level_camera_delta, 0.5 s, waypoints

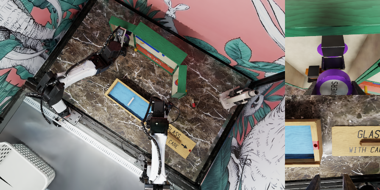R 70 1054 -5, 4 100 6, 79 0 -61, 29. L -100 1058 436, 37 49 79, 90 0 -43, 45. Camera 1229, 0 99 12, 100 0 0

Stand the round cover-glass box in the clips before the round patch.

R500500500500499500501 L503493507504498498494
